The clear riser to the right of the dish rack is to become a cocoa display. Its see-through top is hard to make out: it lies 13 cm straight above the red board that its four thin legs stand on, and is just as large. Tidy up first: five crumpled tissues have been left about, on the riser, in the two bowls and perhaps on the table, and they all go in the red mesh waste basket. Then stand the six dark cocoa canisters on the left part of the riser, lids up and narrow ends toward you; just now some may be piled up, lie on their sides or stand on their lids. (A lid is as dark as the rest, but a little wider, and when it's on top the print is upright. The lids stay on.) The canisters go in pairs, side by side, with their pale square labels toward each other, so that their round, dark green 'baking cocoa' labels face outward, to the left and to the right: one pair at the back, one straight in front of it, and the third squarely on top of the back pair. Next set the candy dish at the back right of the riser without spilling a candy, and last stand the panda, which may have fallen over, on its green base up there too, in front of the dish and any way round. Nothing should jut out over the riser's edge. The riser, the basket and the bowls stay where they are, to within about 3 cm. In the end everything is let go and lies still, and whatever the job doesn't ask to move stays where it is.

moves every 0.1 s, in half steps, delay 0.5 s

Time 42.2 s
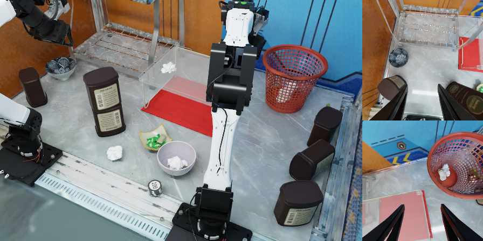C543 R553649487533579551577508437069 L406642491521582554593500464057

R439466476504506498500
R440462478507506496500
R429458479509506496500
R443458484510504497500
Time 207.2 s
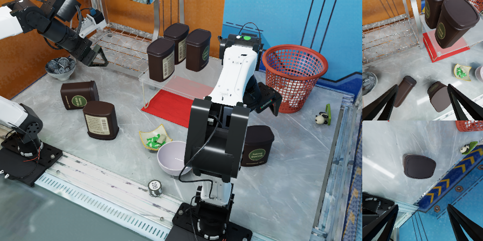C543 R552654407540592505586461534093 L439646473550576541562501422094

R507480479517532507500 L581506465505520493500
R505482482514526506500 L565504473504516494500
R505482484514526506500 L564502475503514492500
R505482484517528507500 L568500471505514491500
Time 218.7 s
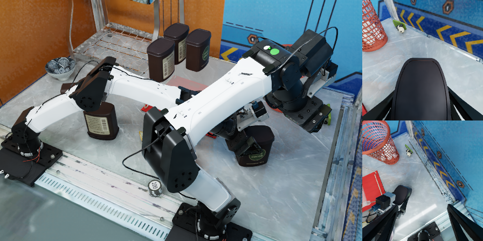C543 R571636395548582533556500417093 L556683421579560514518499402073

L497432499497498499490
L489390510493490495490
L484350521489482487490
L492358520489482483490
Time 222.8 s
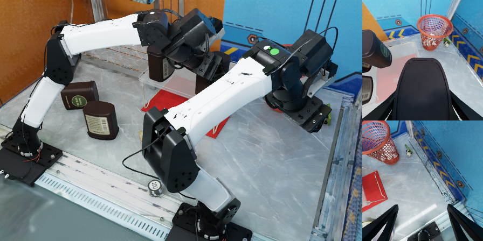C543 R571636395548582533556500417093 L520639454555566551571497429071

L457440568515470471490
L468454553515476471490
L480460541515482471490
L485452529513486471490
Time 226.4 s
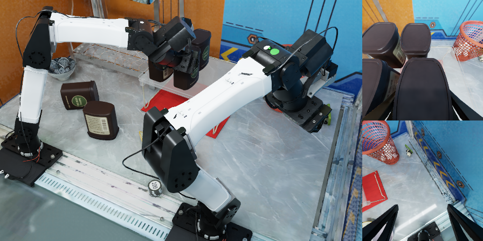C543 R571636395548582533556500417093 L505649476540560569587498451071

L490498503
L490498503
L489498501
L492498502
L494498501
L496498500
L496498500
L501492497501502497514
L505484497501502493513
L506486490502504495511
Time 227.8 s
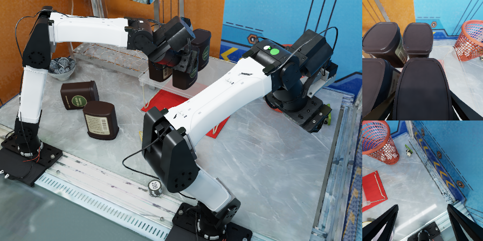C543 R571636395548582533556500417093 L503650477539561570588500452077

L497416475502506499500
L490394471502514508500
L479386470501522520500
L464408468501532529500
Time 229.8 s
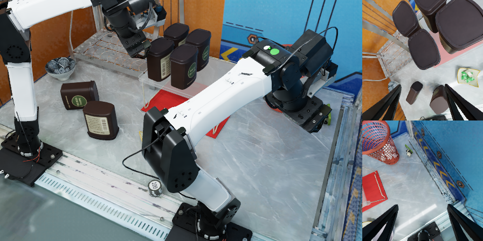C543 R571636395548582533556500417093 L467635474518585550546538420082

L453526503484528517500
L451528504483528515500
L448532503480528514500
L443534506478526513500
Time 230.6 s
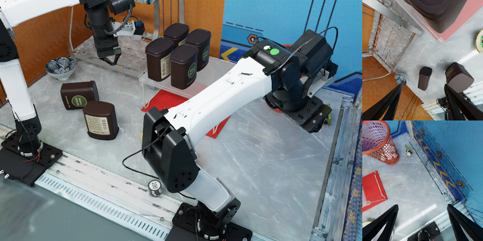C543 R571636395548582533556500417093 L443646479501594534521533408082

L475528508483518497500
L471536510482516495500
L461546512480512496500
L479534512486512494500
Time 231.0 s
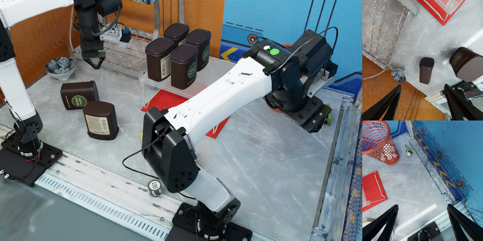C543 R571636395548582533556500417093 L431652482494597524515524404082

L495530512490512489500
L503530510492510488500
L500534509493508490500
L503530510495508489500
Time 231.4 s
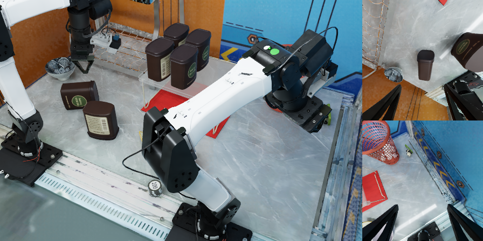C543 R571636395548582533556500417093 L421658483489599513512514402082

L510520511497508490500
L513518509497506490500
L516516505498506492500
L514520502496506493500
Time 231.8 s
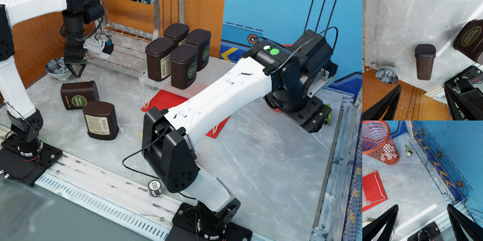C543 R571636395548582533556500417093 L415664484488599505511507401082

L514522502496506493500
L513520503496504493500
L513520505496504493500
L516514505498504492500
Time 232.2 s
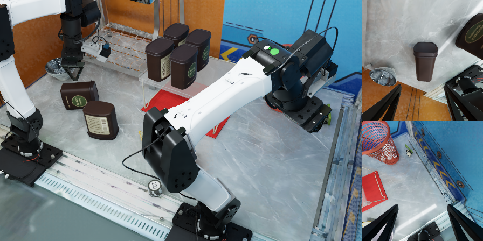C543 R571636395548582533556500417093 L413667485488599503511504401082

L518512505498504492500
L521508506498504492500
L521508506498504492500
L521506506498504492500
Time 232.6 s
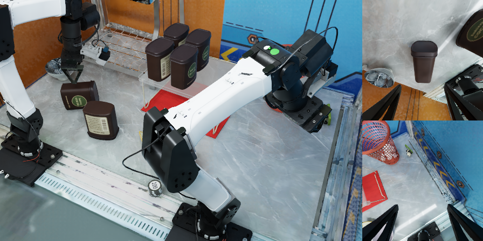C543 R571636395548582533556500417093 L411669484487599501511502401082

L521506506498504492500
L521506506498504492500
L521506506498504492500
L521506506498506492500
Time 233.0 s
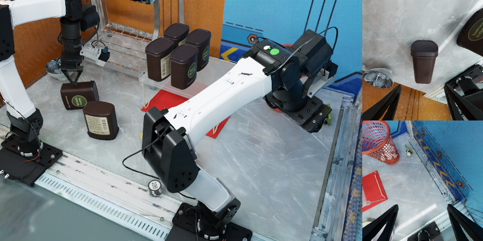C543 R571636395548582533556500417093 L411670484487599500512502401082

L518506505499504494500
L513504505500504496500
L511502504
L510502502
L510502502
L508502503
L508502503
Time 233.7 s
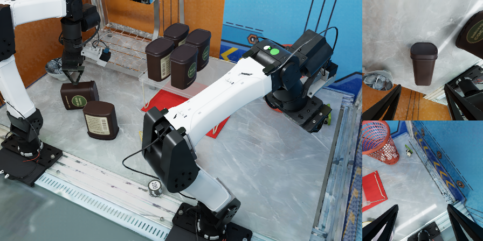C543 R571636395548582533556500417093 L412671484489599500511501401082

L508502503
L508502503
L508502503
L507502501
L507500501
L504500500
L504498500
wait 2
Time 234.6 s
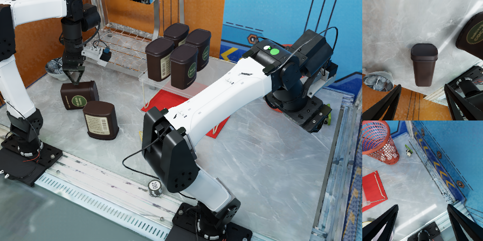C543 R571636395548582533556500417093 L413671485490599500510501401082

L504522505503502496513
L504546507506502495513
L501570506506502495507
L497570508507500496500
L501548515511500495500
L501538515509500496500
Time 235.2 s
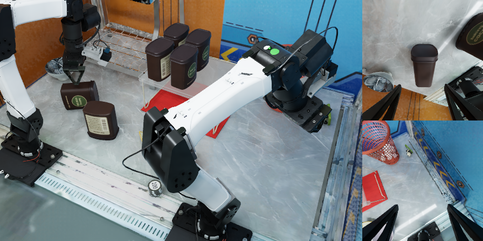C543 R571636395548582533556500417093 L413671485490600500510501400085

L500534513507498496500
L495534509
L494532505
L495524503
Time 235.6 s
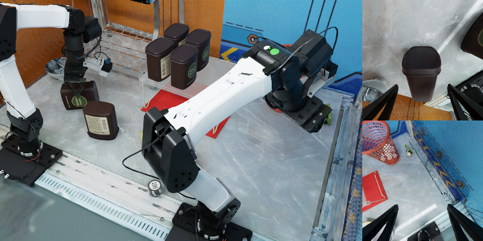C543 R571636395548582533556500417093 L413682484490600499509500400094

L496518500500500500500
L495518498
L491520495496500502500
L489522492
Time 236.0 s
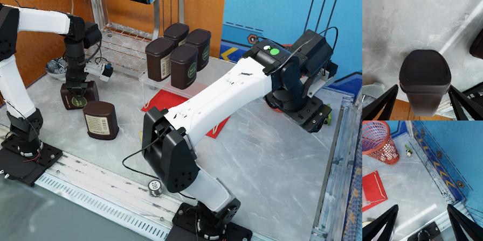C543 R571636395548582533556500417093 L413687485492600502509502400094

L489520492497498504500
L492514493
L494508496
L495506498
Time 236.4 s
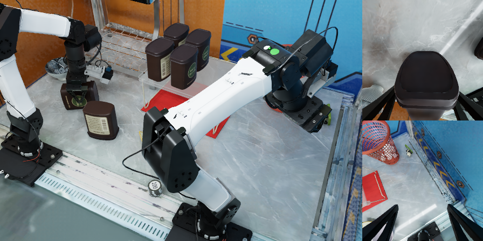C543 R571636395548582533556500417093 L412690485492600502508503400094

L495506498
L494506496
L494506496
L494504496
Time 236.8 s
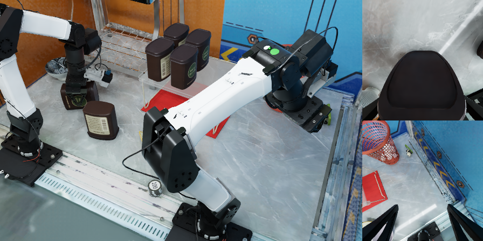C543 R571636395548582533556500417093 L412692484491600501508502400094

L494504496
L494504496
L494504496
L494504496
L494504496
L495504498
L496502500
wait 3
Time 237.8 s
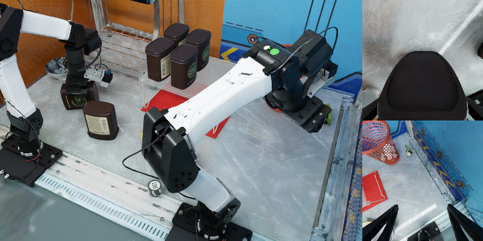C543 R571636395548582533556500417093 L412692484491600501508501400094

hold
hold
hold
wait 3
L500500500500500500460
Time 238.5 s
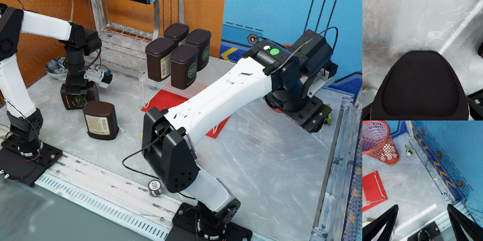C543 R571636395548582533556500417093 L411692484491600500508501400094

L502500499500500500460
L502500499500500500460
L502500499500500500460
L502500499500500500460
L502500499500502500460
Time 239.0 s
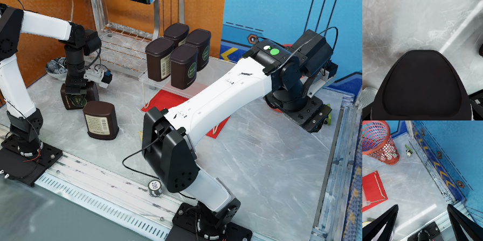C543 R571636395548582533556500417093 L411692484490600501509501400085

L497472495499500503490
L491444491500498504490
L504406498514496502490
L524372513534496497490
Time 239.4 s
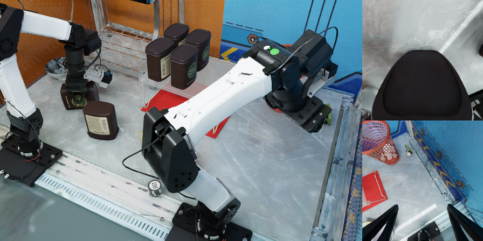C543 R571636395548582533556500417093 L411692484490600501509502400066

L547352524548500490490
L562352523553502485490
L571360523551500482490
L574366524550498480490
L580364527551494473490
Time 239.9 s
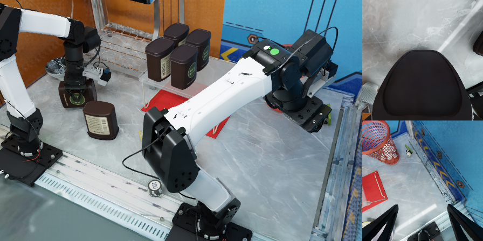C543 R571636395548582533556500417093 L411685484489599504511505401066

L584358530553492467490
L587354531554490460490
L589350532554488456490
L592350533551486450490
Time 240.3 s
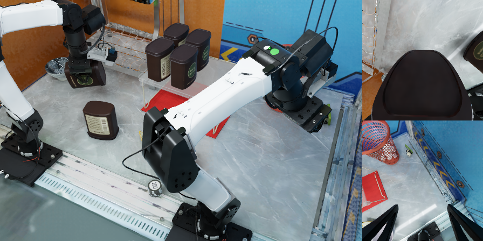C543 R571636395548582533556500417093 L421668486496597524509525403066

L596346533550484447490
L599350534546482444490
L604354534544482440490
L603358532541482438490
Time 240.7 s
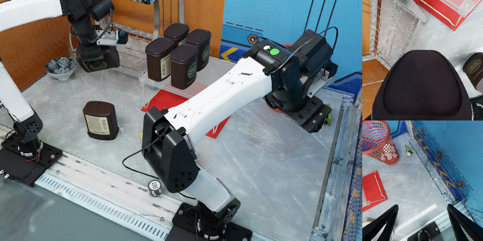C543 R571636395548582533556500417093 L434652487507590542513541410066

L604356529539480434490
L575378526533484446490
L577376525532484442490
L579374524530482438490
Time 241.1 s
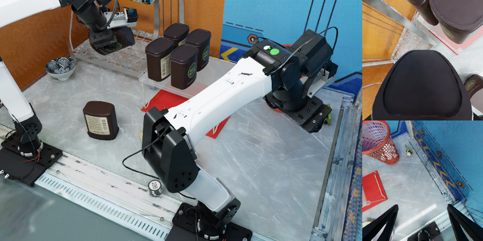C543 R571636395548582533556500417093 L448635489521579558525553419066

L596364524532482429490
L578378518527486438490
L575378517526486436490
L576376518525484432490
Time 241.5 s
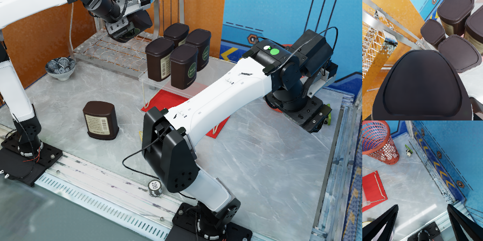C543 R571636395548582533556500417093 L461625491531568567539555426066

L590372520525482423490
L574382515522484431490
L574386515521484429490
L577384516521482425490
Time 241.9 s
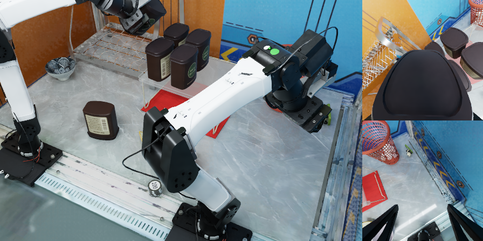C543 R571636395548582533556500417093 L472619492538557573552552432066

L588384519519482417490
L594388519519482412490
L589394518516482410490
L585394518517482407490
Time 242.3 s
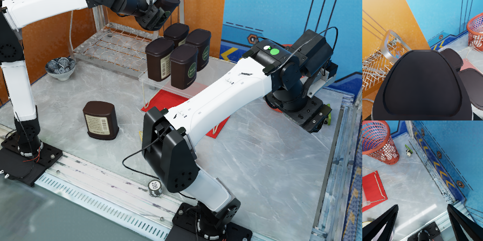C543 R571636395548582533556500417093 L483615494543547577564544437066

L578402518515482408490
L571410517516484410490
L552428515514486420490
L537446511514488429490
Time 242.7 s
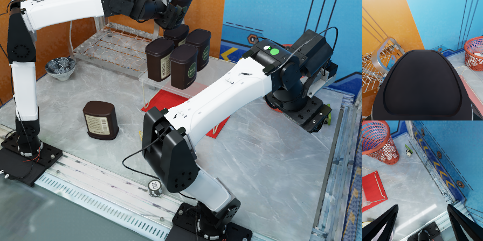C543 R571636395548582533556500417093 L497615497547535581576531443066

L517458507512492447490
L511468504512494461490
L507462501511496468490
L504454500510498471490
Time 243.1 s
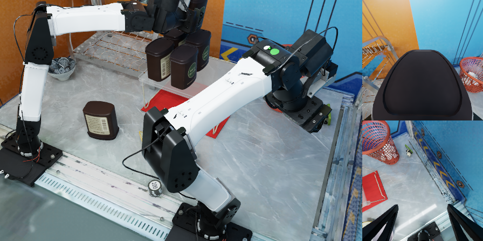C543 R571636395548582533556500417093 L510619500548522585585512449066

L502452499509498473490
L503460496507498479490
L504466494505500484490
L504466494505500487490
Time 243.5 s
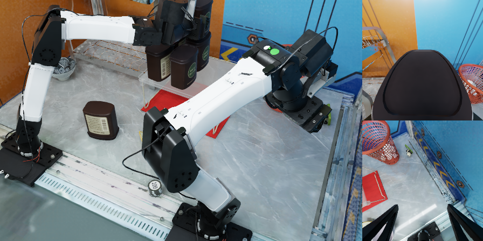C543 R571636395548582533556500417093 L514626502547516587588503452066

L505472496505500488490
L506478495505500491490
L506484495504500494490
L506490495504500494490
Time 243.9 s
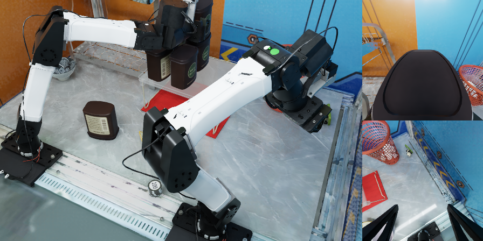C543 R571636395548582533556500417093 L514627502547514587588501452066

L506492495503500496490
L506494495
L506492495
L506492495
L506492495
L506492495
L506492495
L505494497
L505492497
L504492498
L504492498
L504492498
L504492498
L504492498
L504492498
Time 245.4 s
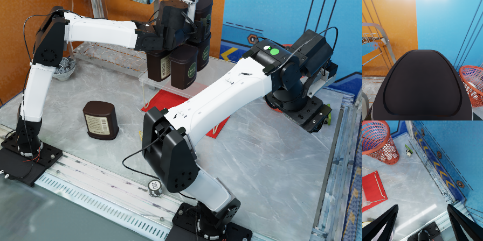C543 R571636395548582533556500417093 L514627502546514588588501453066

L504492498
L504492498
L504494498
L504494498
L503494496
L503492496
L501492497
L501492497
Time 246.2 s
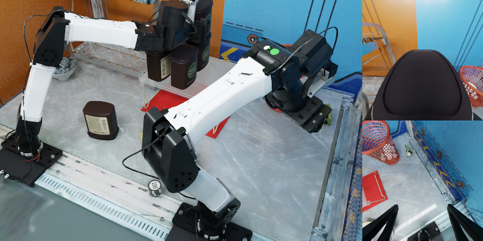C543 R571636395548582533556500417094 L514627502546513588588501453066

L503492496
L501492497
L501492497
R476506514503484501500 L500492500501500497530
R452512526505468502500 L498492501501500497530
R431518536505456502500 L501492497501500497526
R417518545507446501500 L501494493
R416518548508444503500 L496494487
R419520544506444504500 L491494482
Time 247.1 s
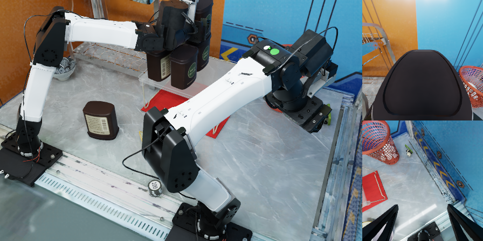C543 R571636395548582533556500417094 L514627502546513588588501453067

R421520543506444504500 L481490474
R421520543508442503500 L471486468
R421518543508442503500 L456470451500496500500
R423514542510444502500 L445448438500496496500
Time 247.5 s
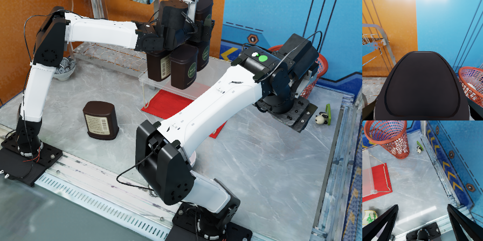C543 R561638399541581543571502429094 L515627502547512588588500453094

R425512542510446502500 L435440427501498497500
R430512539512448501500 L432446424498500501500
R446510531509458500500 L440464442
R446508531510458502500 L431482454495504513500
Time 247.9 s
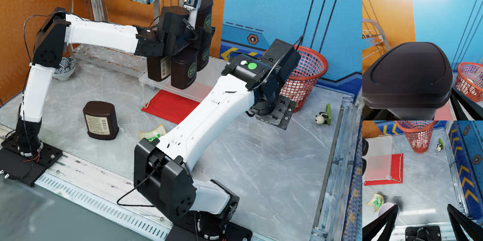C543 R550641405526580554587505451094 L515631498547515587588502452094

R443506533510456502500 L418496460493510521500
R447506528510462502500 L422502469493510521500
R443506528510460502500 L418496478492514520500
R441508529510458502500 L414504484490516521500
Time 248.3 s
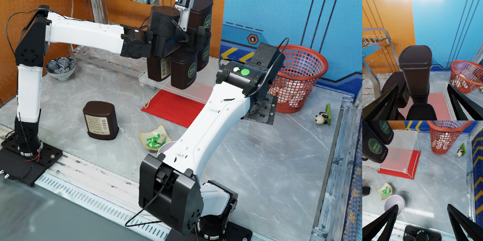C543 R539644410511578561597506475094 L509624486549514586587502450094

R446506526510462502500 L420516488491514522500
R444506527510460502500 L415518495489512523500
R442508531511458504500 L409522505488512526500
R444508527509462505500 L414526507490510525500
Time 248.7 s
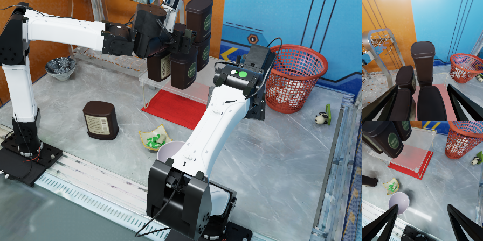C543 R532645413500576564600507493094 L499623480551519584584508447094

R443510528509460505500 L410524507488510526500
R439510530509458505500 L409526505487510524500
R442508526509460505500 L416528506487508524500
R438510528510460506500 L411532504486506525500
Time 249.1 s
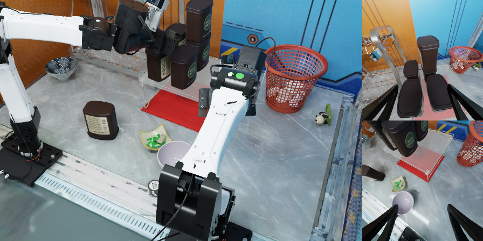C543 R525647417488574566599506511094 L489624477555527579579512440094

R434508528512458505500 L408532503484506526500
R439506526512460505500 L414534502485506523500
R435508527512458505500 L408534503484504521500
R432508529512458507500 L406534499481502520500
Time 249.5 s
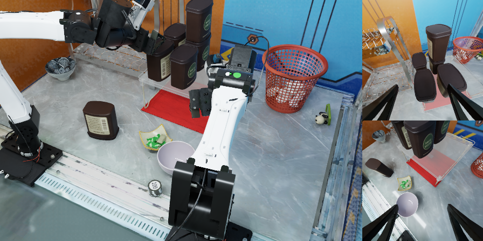C543 R517649421475572564595507529094 L477626479555536575576516437094

R435508523512460505500 L415532499483502520500
R432506525512460507500 L412532499480500519500
R428506526515456508500 L408536498478498520500
R433508522513460509500 L416534497479498517500
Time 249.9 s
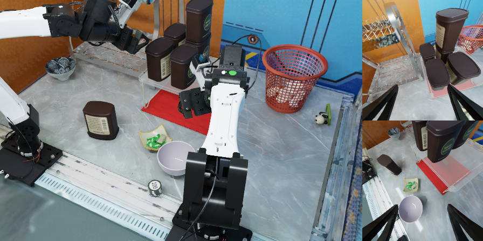C543 R509651425463570561589507546094 L465628482552545572574518435094

R428512522513458509500 L411534495478496515500
R423508525514456511500 L408534494476494514500
R430506521513460509500 L417532494478494513500
R425508524514460511500 L416530492477492511500
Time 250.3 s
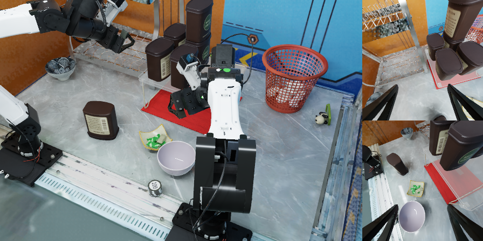C543 R501653429452568555579507561094 L454631484548554569574518435094

R419504526517458512500 L413530491473490509500
R426504521514462511500 L422522491477490507500
R423506525515462513500 L424516491479488503500
R418498529518460514500 L429512491480488501500
